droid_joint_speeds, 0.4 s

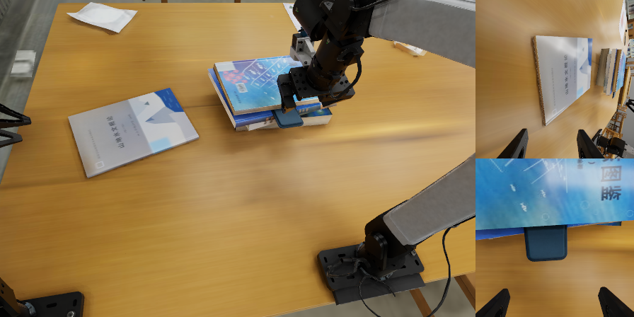R joints 17 87 73 -63 6 12, 303 -236 147, 24 -4 -97, 6 -100 6, 90. L joints 27 101 65 -53 51 10, 331 333 103, 36 -69 -63, 12 -63 76, 49. Camera -101 24 552, 56 -18 -81, -18 -98 9

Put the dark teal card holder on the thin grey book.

[-0.01, 0.00, 0.01, -0.01, 0.00, 0.01, 0.04, 0.00, 0.00, 0.01, -0.02, -0.01, 0.01, 0.47]
